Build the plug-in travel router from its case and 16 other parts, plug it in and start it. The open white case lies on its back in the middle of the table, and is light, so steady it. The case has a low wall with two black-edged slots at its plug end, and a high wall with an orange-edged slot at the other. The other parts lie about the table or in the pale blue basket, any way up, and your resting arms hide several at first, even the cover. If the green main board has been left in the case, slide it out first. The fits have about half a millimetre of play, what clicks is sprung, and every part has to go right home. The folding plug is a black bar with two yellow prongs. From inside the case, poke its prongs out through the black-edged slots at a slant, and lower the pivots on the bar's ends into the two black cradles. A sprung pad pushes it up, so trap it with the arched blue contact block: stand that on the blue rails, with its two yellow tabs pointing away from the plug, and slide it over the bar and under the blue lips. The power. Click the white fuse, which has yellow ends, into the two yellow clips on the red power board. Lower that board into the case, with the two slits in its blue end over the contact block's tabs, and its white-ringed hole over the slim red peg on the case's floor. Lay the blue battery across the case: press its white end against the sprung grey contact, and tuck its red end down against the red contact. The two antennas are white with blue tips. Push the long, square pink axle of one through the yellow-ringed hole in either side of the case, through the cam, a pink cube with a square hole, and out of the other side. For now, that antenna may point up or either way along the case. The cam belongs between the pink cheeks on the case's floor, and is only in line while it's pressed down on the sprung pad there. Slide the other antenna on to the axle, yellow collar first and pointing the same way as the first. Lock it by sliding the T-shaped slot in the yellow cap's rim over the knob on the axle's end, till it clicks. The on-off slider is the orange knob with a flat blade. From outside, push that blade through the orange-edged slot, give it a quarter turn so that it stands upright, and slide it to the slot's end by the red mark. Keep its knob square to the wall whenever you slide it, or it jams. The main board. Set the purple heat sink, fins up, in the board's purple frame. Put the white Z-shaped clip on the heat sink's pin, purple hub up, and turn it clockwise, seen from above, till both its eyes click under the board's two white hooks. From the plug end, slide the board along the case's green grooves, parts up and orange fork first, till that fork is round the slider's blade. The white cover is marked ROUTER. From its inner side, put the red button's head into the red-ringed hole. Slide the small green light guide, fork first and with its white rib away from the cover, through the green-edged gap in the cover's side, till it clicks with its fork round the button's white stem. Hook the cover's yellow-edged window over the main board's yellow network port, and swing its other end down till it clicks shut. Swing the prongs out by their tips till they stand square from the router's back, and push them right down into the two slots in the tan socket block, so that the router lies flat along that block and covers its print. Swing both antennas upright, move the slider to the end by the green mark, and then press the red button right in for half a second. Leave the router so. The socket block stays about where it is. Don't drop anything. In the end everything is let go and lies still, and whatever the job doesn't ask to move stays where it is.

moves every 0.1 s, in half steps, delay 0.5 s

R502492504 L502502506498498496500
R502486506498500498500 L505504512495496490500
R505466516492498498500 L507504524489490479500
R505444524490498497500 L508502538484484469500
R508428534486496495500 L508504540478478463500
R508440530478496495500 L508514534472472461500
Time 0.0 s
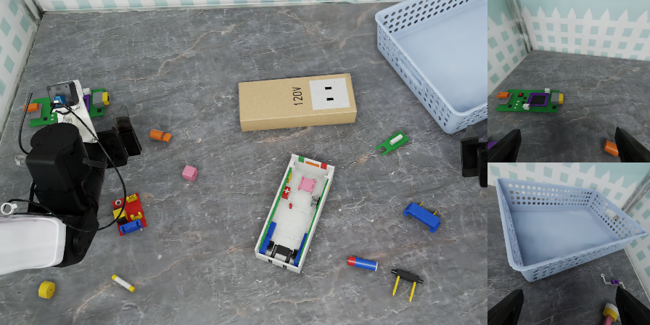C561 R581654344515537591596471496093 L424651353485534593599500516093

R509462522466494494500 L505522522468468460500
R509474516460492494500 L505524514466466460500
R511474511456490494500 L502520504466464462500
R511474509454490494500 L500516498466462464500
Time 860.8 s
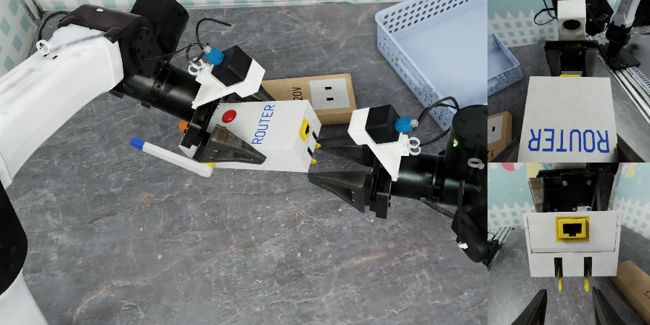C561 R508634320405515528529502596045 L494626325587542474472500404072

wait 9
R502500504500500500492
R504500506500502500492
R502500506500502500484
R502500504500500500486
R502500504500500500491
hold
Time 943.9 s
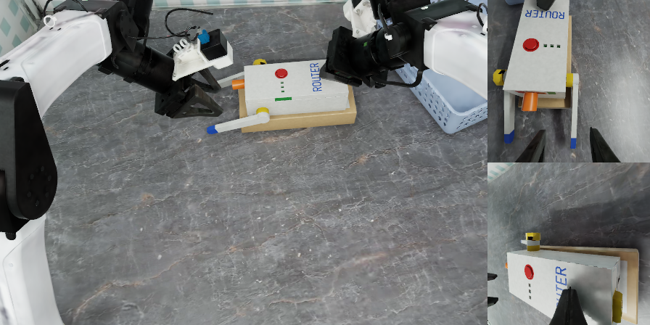C561 R516655373447577536583556503000 L472655359570572502506496400039

R502506496 L498514496504500492500
R502506496 L498518494502500492500
R502506496 L498522492500500492500
R502506496 L496518492
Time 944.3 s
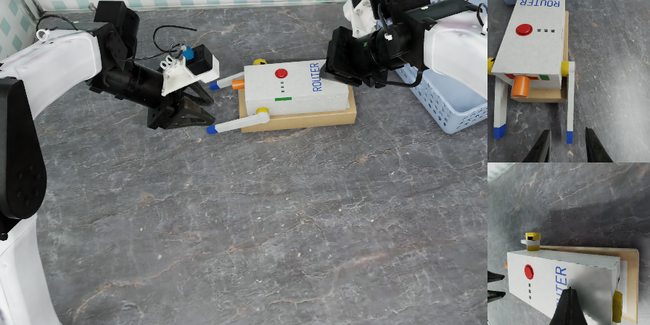C561 R516655373447577536583556503000 L469660357574567503505498400034

R502506496 L496520492
R502506496 L495524490
R502506496 L495524488494500496500
R502506496 L495524488494500496500
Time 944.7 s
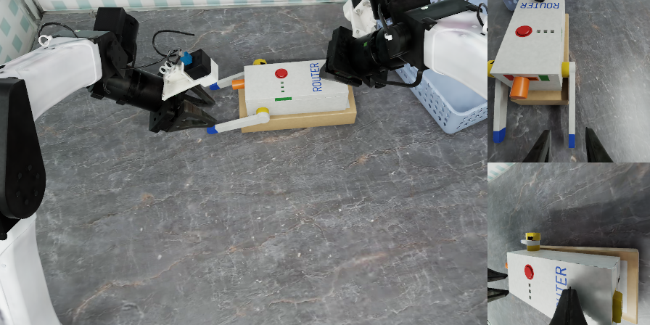C561 R516655373447577536583556503000 L469661358577564504505501400034

R502506496 L495522488494500498500
R502506496 L495522488492500498500
R502506496 L495524486492500498500
R502506496 L495522486492500498500
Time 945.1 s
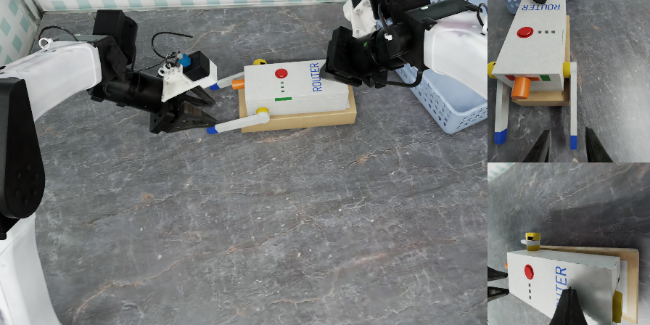C561 R516655373447577536583556503000 L470662358578563505505503400034

R502506496 L495520488492500500500
R502506496 L498512492
R502506496 L500504496
R502506496
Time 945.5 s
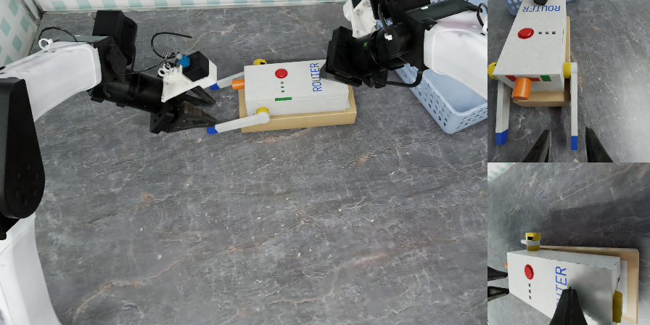C561 R516655373447577536583556503000 L470662358578562506505503400034

R502506496
R502506496
R502506496
R502506496 L504504496
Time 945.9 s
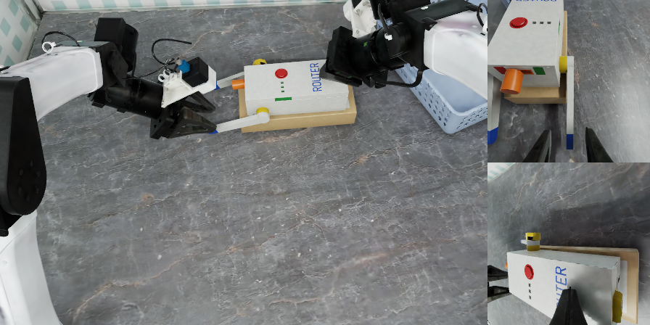C561 R516655373447577536583556503000 L469664357578562504505501400034

R502506496 L510510495
R502506496 L512518497500502500500
R502506496 L514520501
R502506496 L512522503
R502506496 L512516503
R502506496 L514514503
R502506496 L514514505
R502506496 L514516503
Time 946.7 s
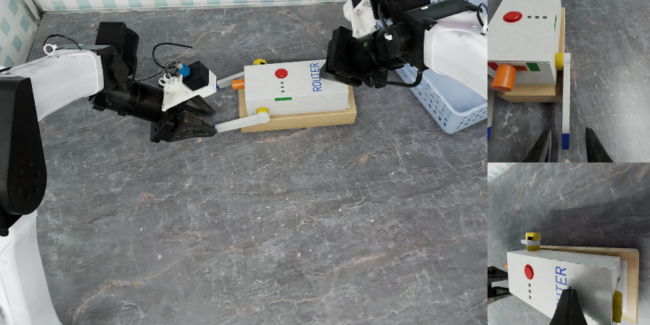C561 R516655373447577536583556503000 L469666356578562503505499400034

R502506496 L512518503500502500500
R502506496 L510514503
R502506496 L510508503
R502506496 L510500505
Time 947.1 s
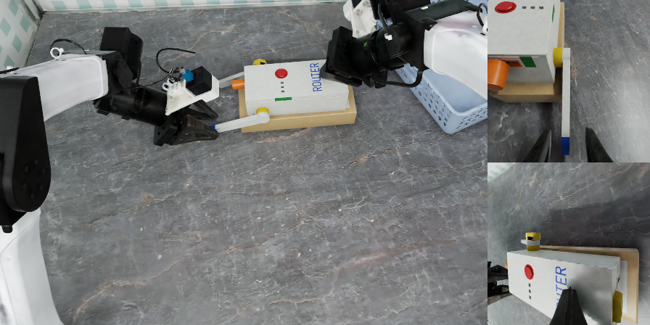C561 R516655373447577536583556503000 L470669356578562503504500400034

R502506496 L510496507
R502506496 L508496508
R502506496 L508496508
R502506496 L508496508
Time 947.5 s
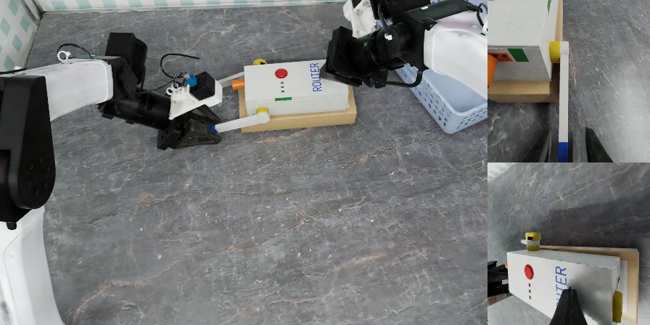C561 R516655373447577536583556503000 L470672356578562502503498400034

R502506496 L508496506
R502506496 L504496506
R502506496 L502496506
R502506496 L500498506
R502506496 L500498506
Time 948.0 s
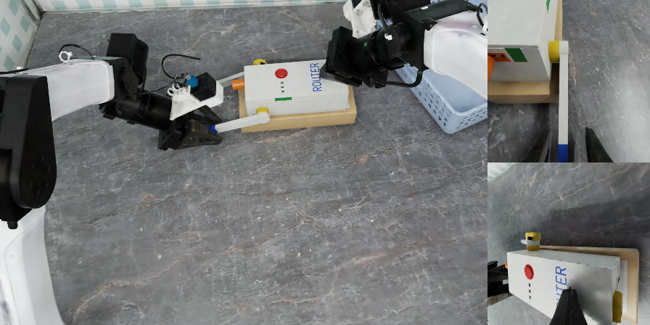C561 R516655373447577536583556503000 L471672356578562502503499400034

R502506496 L500498504
R502506496
R502506496
R502506496
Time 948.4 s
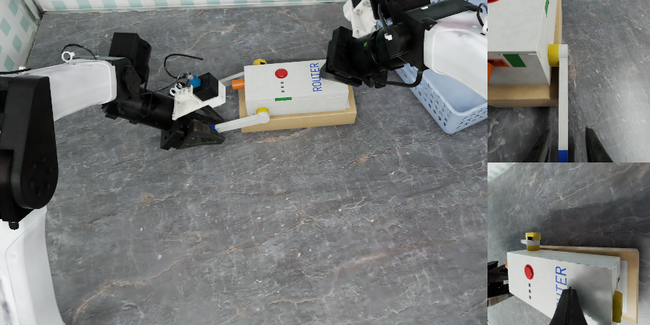C561 R516655373447577536583556503000 L472672356578562502503500400034

R502506496 L498500500500500500495
R502506496 L498500500500500500495
R502506496 L500500500500500500495
R502506496 L500500500500500500495
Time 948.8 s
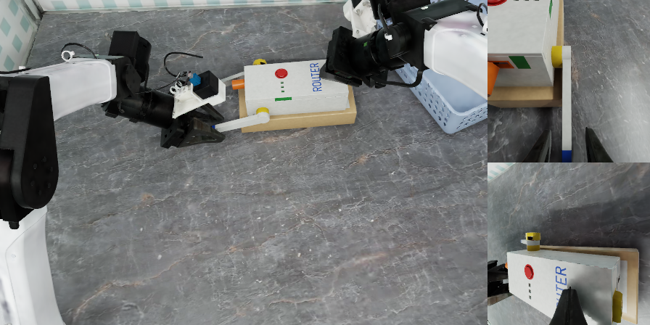C561 R516655373447577536583556503000 L472672356578562502503500400034

R502506496 L500500500500500500495
R502506496 L500500500500500500495
R502506496 L498500500500500500495
R502506496 L500500500500500500495
R502506496 L500500500500500500495
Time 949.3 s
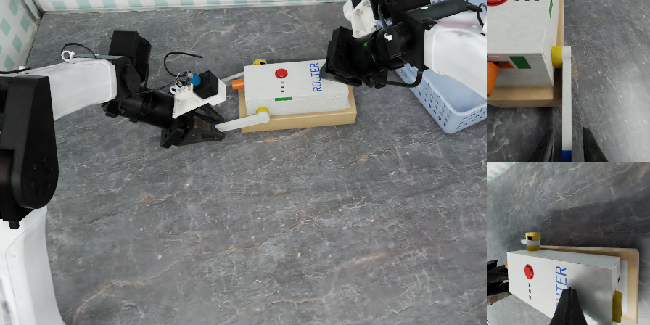C561 R516655373447577536583556503000 L472672356578562502503500400028

R502506496 L500500498500500500495
R502506496 L500500500500500500495
R502506496 L500500498500500500495
R502506496 L500500498500500500495
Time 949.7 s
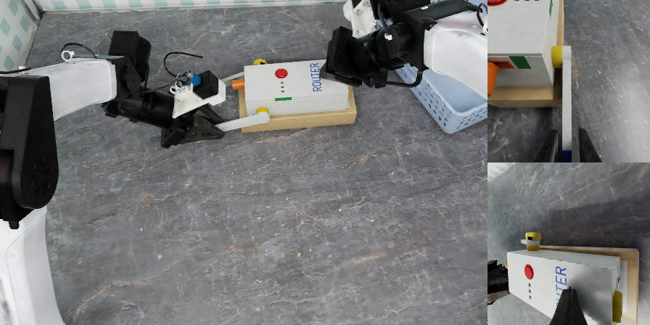C561 R516655373447577536583556503000 L472671356578562502503500400020

R502506496 L498500500500500500495
R502506496 L500500498500500500495
R502506496 L500500498500500500495
R502506496 L500502498500500500495
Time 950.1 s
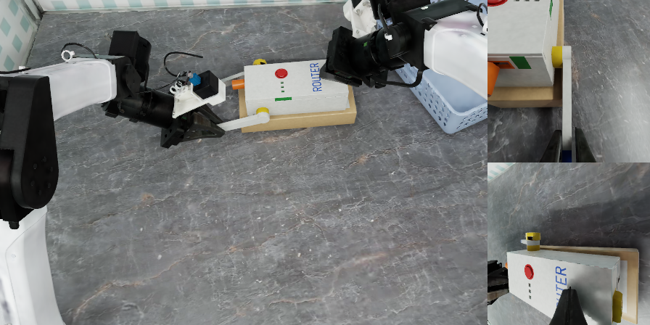C561 R516655373447577536583556503000 L472671356578562502503500400013

R502506496 L500502498500500500495
R502506496 L500502496498500500509
R502506496
R502506496
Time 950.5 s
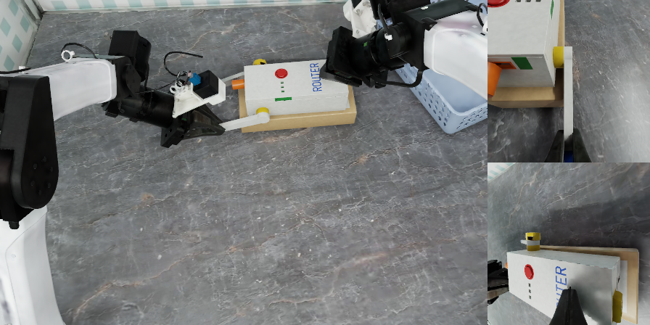C561 R516655373447577536583556503000 L472671357578562503503501400008

R502506496
R502506496
R502506496
R502506496
R502506496
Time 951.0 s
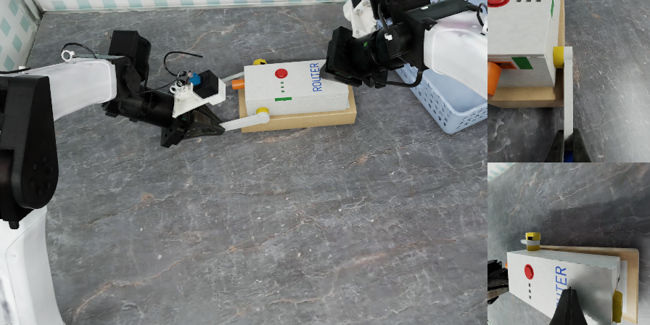C561 R516655373447577536583556503000 L472671357578562503503501400008

R502506496
R502506496
R502506496
R502506496
R502506496
R502506496 L498496498
R502506496 L498494498500500502500
R502506496 L496484498500500504500
R502506496 L496474498500500508500
R502506496 L494464498499500510500
R502506496 L494454498499500514500
R502506496 L494446500501500516500
R502506496 L496438500503500514500
R502506496 L498432500503500512500
R502506498 L502426502503500512500
R502506498 L504424502505500510500
R502506498 L510420501505500510500
R502506498 L514418501506500508500
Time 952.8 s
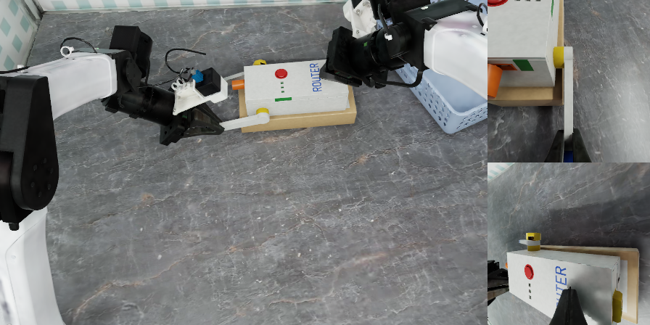C561 R516655373447577535583556503000 L472670356575566501503499400008

R502506498 L518414503506500508500
R502506498 L524412503506500506500
R502506498 L528410504508500504500
R502506498 L534410504508502502500
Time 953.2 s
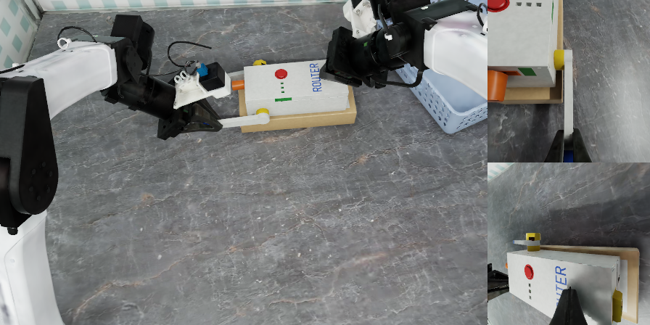C561 R516655372447577535583556503000 L471667356570571500503498400009

R502506498 L540408504510502499500
R502506498 L546408506510502497500
R502506498 L552408505512502497500
R502506498 L558408507514504495500
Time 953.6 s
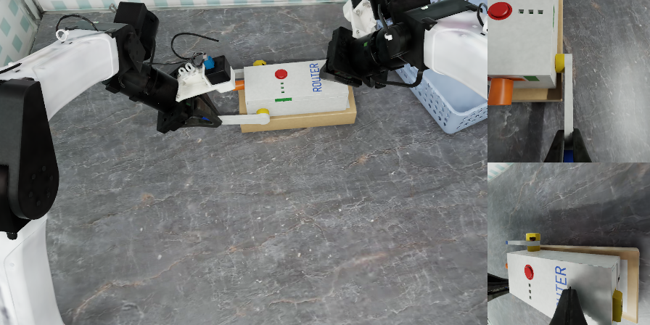C561 R516655372447577535583556503000 L471664356564577500504496400009

R502506498 L564410507514504493500
R502506498 L570412506514506493500
R502506498 L574414506514506491500
R502506498 L581420508514508491500
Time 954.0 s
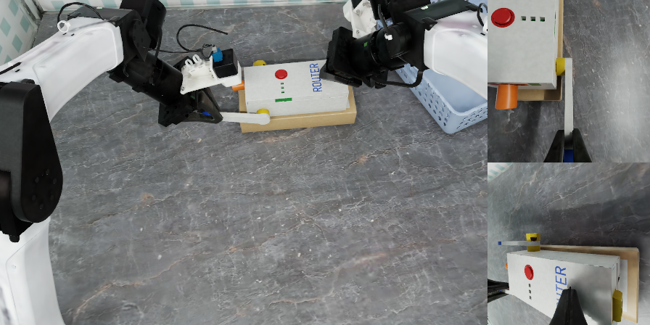C561 R516655372447577535583556503000 L472660356558581499505495400009

R502506498 L580430506513506489500
R502506498 L576444506512506491500
R502506498 L562460505508504494500
R502506498 L552466505506504496500
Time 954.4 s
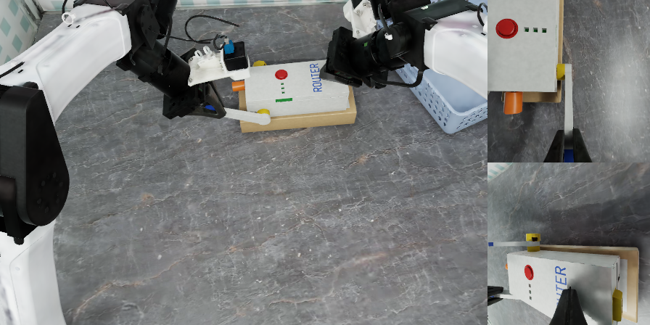C561 R516655372447577535583556503000 L474656356552585498507494400009

R502506498 L546474504504504496500
R502506498 L540478504504502498500
R502506498 L538480504
R502506498 L534484504
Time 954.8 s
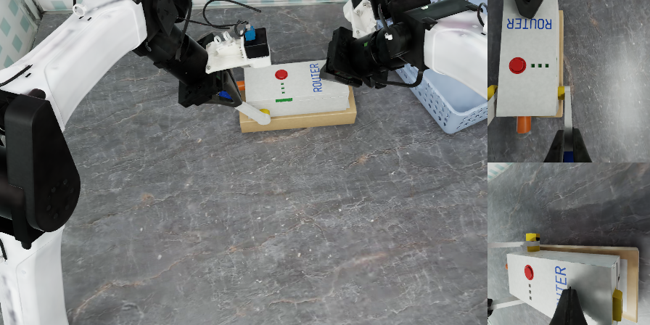C561 R516655372447577535583556503000 L482649356552586501505498400009

R502506498 L530484504504502498500
R502506498 L524486505
R502506498 L520486505
R502506498 L516488505
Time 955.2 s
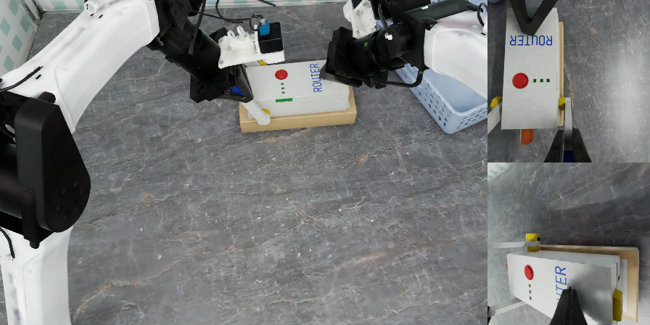C561 R516655372447577535583556503000 L486647356551586501504499400009

R502506498 L516488505
R502506498 L516488505
R502506498 L514488505
R502506498 L510490503
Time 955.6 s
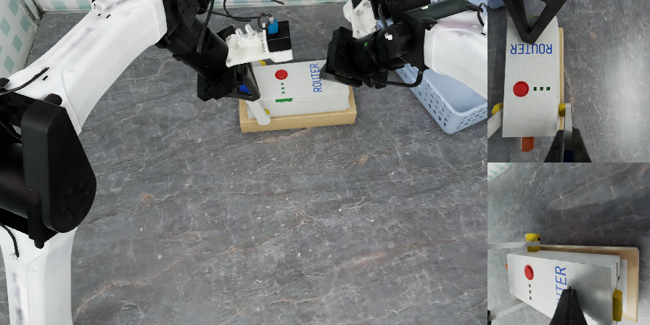C561 R516655372447577535583556503000 L488647357551586501504499400008

R502506498 L508490504
R502506498 L506490504
R502506498 L506490504
R502506498 L504490504
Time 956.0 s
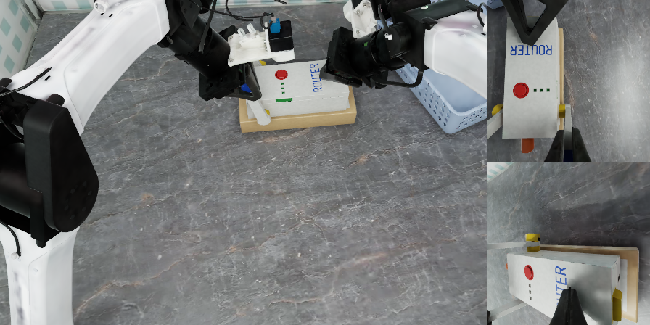C561 R516655372447577535583556503000 L489647357550586501504499400008

R502506498 L504490504
R502506498 L504492504
R502506498 L504492502
R502506498 L504492502
R502506498 L504492502
R502506498 L502492504
R502506498 L502492502
R502506498 L502492502
R502506498 L502492502
R502506498 L502492502
R502506498 L502492502
R502506498 L502494502
R502506498 L502494502
R502506498 L500494502
R502506498 L500494502
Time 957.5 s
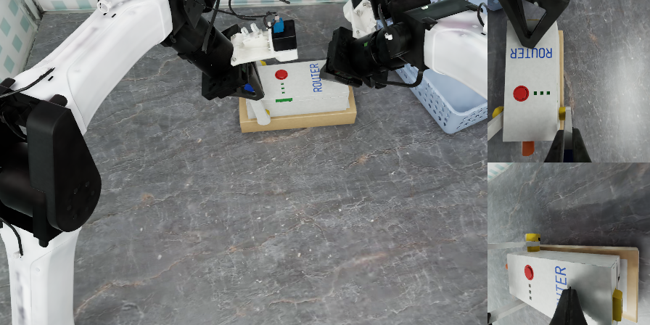C561 R516655372447577535583556503000 L490647357551586501504499400008

R502506498 L500494502
R502506498 L500496502
R502506498 L500496502
R502506498 L500496502
R502506498 L498496502
R502506498 L498496502
R502506498 L498496502
R502506498 L498496502
R502506498 L500496500
R502506498 L504496500
R502506498 L508498500
R502506498 L514498499
R502506498 L518498499
R502506498 L522498499
R500508498 L522502499
R500508498 L518504499
R500508498 L514508499
R500508500 L512508499
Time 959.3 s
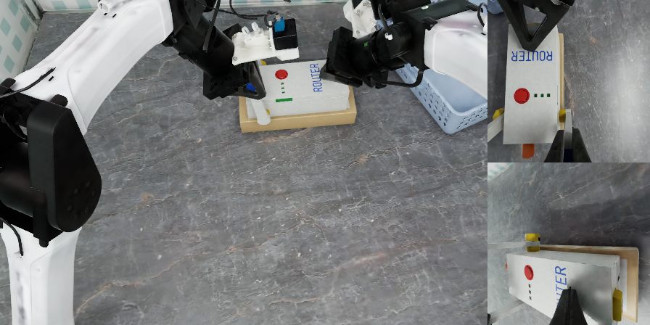C561 R516655372447577535583556503000 L491646357551586501504499400008

R500508500 L510508499
R498508500 L508510502
R498508500 L508510502
R500508500 L506510502
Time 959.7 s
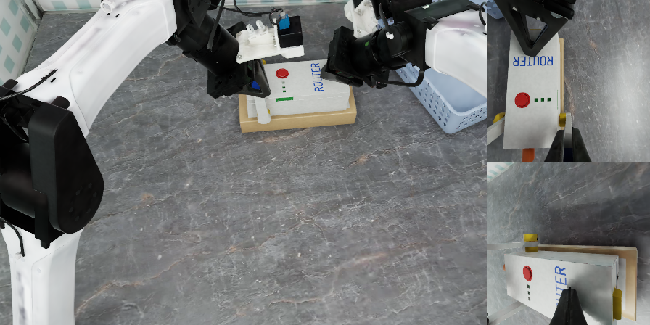C561 R516655372447577535583556502000 L493645357552585502504500400008

R498508500 L504510500
R498508500 L502510500
R498508500 L500510500
R498508500 L498510500
R498508500 L498510500
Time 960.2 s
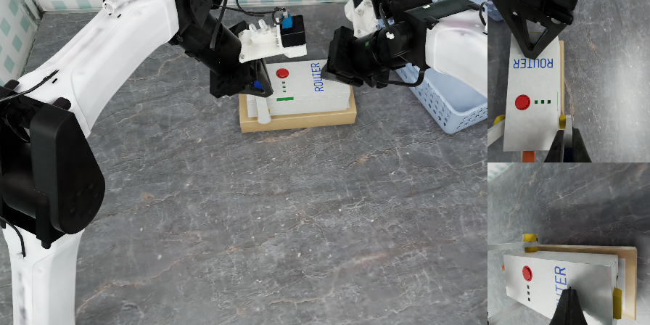C561 R516655372447577535583556502000 L494645357552585502504500400008

R500508500 L496508502
R500508500 L496508502
R500508502 L496506502
R500506502 L496504500
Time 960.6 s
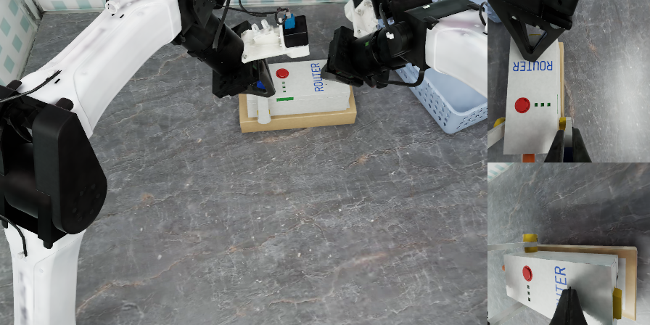C561 R516655372447577535583556502000 L494645357552585502504500400008

R500506502 L496504500
R500506502 L496504500
R500506502 L496504500
R500506502 L496504500
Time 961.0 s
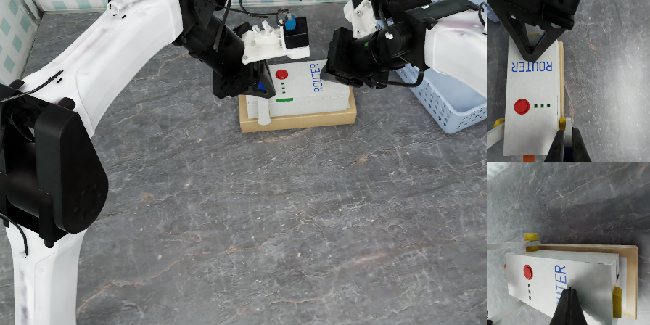C561 R516655372447578535583556502000 L494646356552585502504500400008

R500506502 L496504500
R500506502 L496504500
R500506502 L498504500
R500506502 L498504500
R500506502 L498504500
R500506502 L498504500500500502538
R500506502 L498504500500500502538
R500504504 L494504496496500504521
R500506504 L489506491492498506500
R500504504 L489506489492498506500
R500506504 L489510491492498504500
R500504504 L490510493492498504500
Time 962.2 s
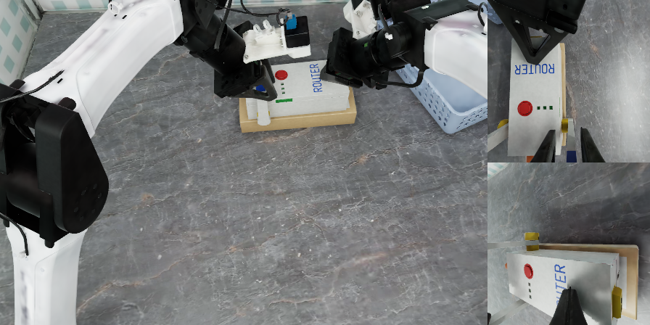C561 R516655372447578534583555502000 L495645358553585503503502400035

R500504504 L492508494494498504500
R500504504 L486506499496498502500
R500504504 L478504503498496500500
R500504504 L464500502500496496500
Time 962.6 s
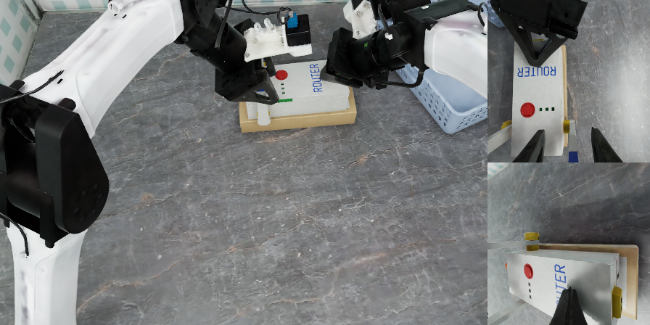C561 R516655372447578534583555502000 L495645357553585503502502400046

R502504504 L452496501500494494500
R500504504 L458488500502496494500
R500504504 L470466502509498489500
R500504504 L480456501511502487500
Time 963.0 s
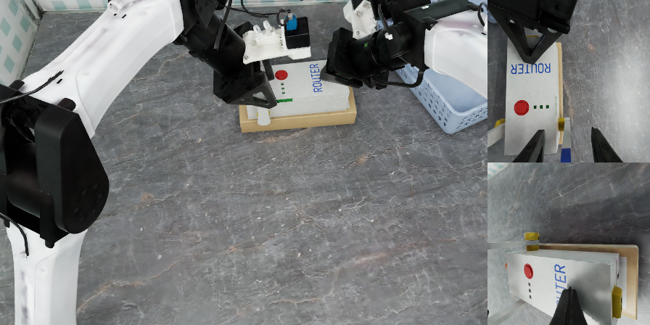C561 R516655372447578534583555502000 L495645356552586501502500400046

R500504504 L482460497509502487500
R500504504 L482466501509500487500
R500504504 L482472497507500490500
R500504504 L484472497507500490500
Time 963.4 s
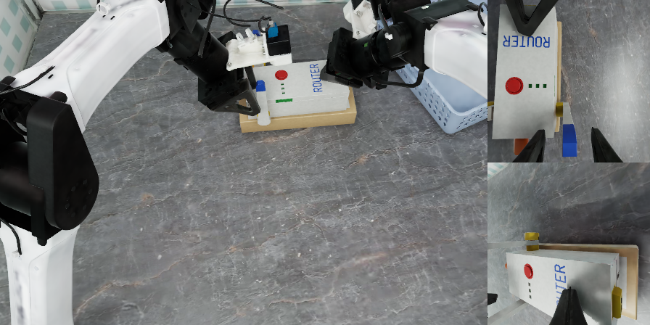C561 R516655372447578534583555502000 L487649356550587499506495400046

R500504504 L486470499507502490500
R500504504 L484468499507502490500
R500504504 L490472499507502490500
R500504504 L494474496508502492500
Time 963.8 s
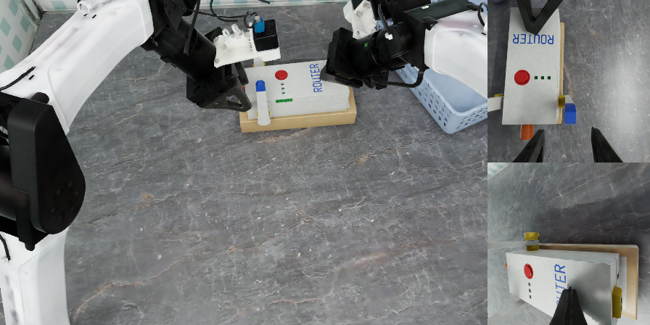C561 R516655372447578534583555502000 L484647356552585501507497400046

R500506504 L500474496506502492500
R500504504 L502474498508500494500
R500504504 L502474498508500494500
R500504504 L500474498508500494500
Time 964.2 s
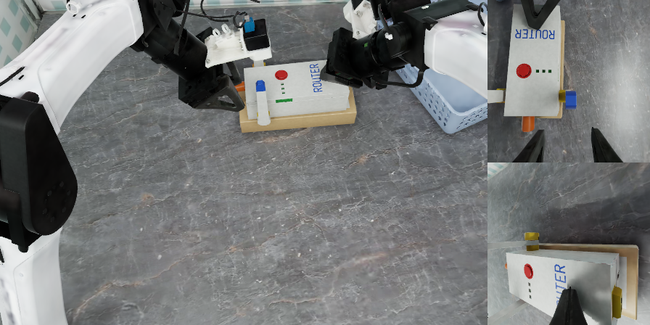C561 R516655372447578534583555502000 L482646356554584501507497400046

R500504504 L502476500506500494500
R500504504 L502486502504500496500
R500504504
R500504504 L498504500
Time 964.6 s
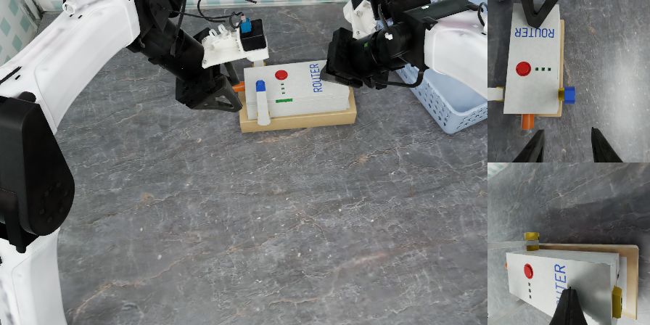C561 R516655372447578534583555502000 L481646356554584501507497400046

R500504504 L498504500
R500504504 L498504500
R500504504
R500504504
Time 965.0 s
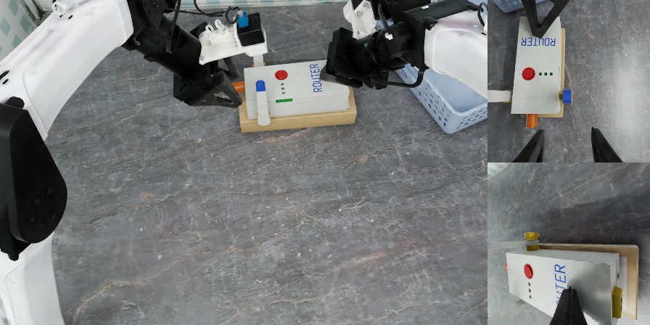C561 R516655372447578534583555502000 L482642355557582504507500400046

R500504504 L492506506500500496500
R500504504 L487510513500500494500
R500504504 L471522528499500486494
R500504504 L462532540501502478494
R500504504 L465546548499504474488
R500504504 L476560547497504476492
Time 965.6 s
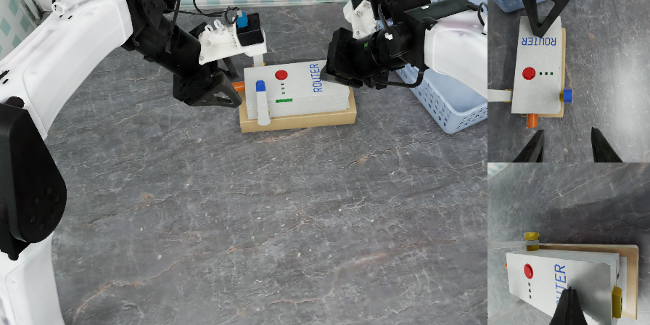C561 R516655372447578534583555502000 L481643356557582504507500400046

R502504504 L494556534497506480500
R500504504 L510540532501506484500
R500504504 L516526531503506486500
R500504504 L518526531503506486500
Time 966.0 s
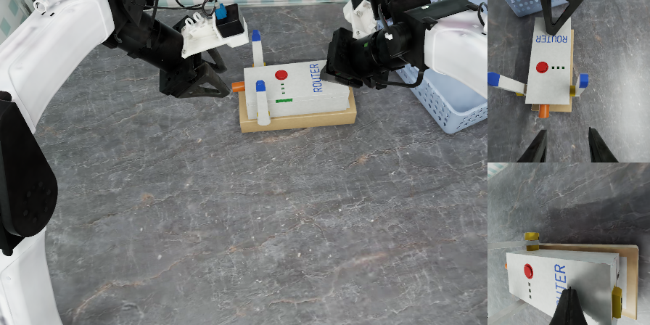C561 R516655372447578534583555502000 L476642360563577507509502400038

R500504504 L513528527499504490500
R500504504 L513530519498502492500
R500504504 L515526513
R500504504 L519526511
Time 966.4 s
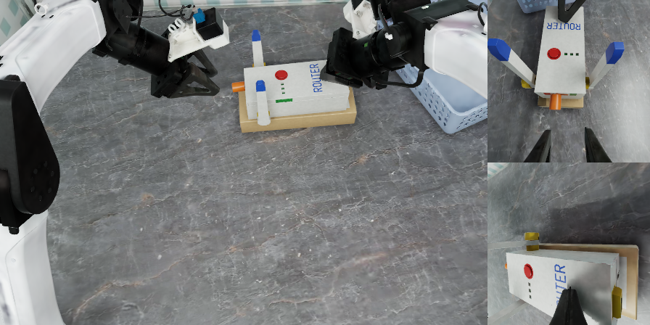C561 R516655372447578534583555502000 L472649365569572506508500400033

R500504504 L520528507498502496500
R500504504 L518530505
R500504504 L516532503494502498500
R500504504 L516536499492502498500
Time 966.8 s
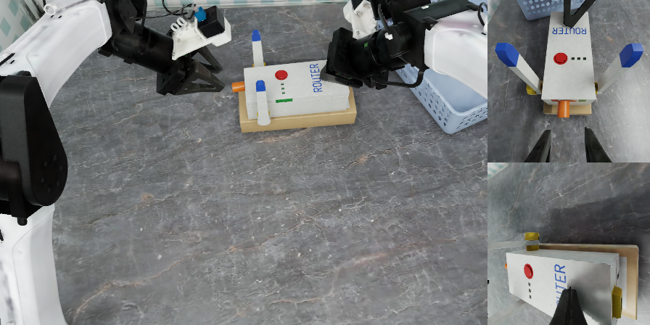C561 R516655372447578534583555502000 L474651368573569506507501400033

R500504504 L514534497490502501500
R500504504 L514532497492502500500
R500504504 L512528497492500500500
R500504504 L512528497492500500500
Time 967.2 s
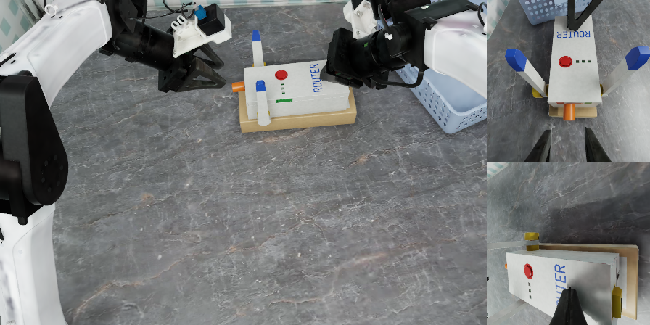C561 R516655372447578534583555502000 L474651370574567508507504400033

R500504504 L512528497492500500500
R500504504 L510526497492500500500
R502504504 L506516500
R500504504 L502504502
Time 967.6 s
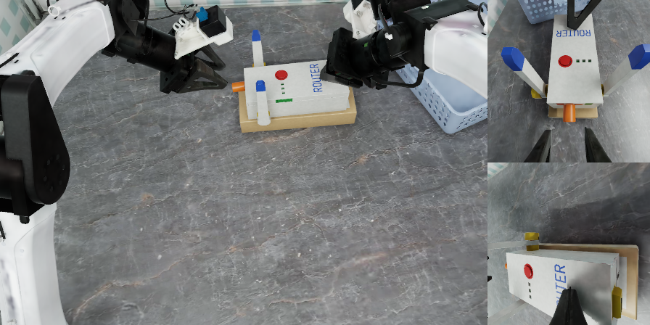C561 R516655372447578534583555502000 L475652370574567507507504400033

R500504504 L500494504
R500504504 L500492504
R500504504 L500492504
R500504504 L500494502
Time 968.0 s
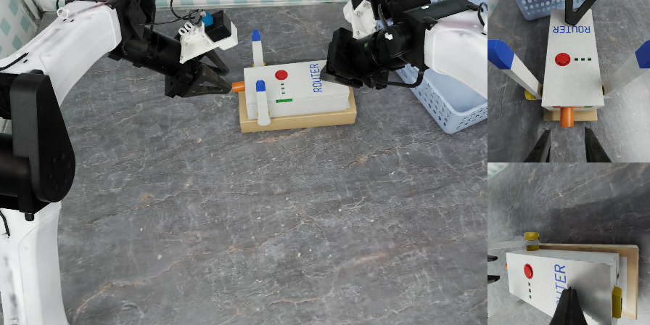C561 R516655372447578534583555502000 L476655369574568505506500400033

R500504504
R500504504
R500506504
R502506502 L502500500
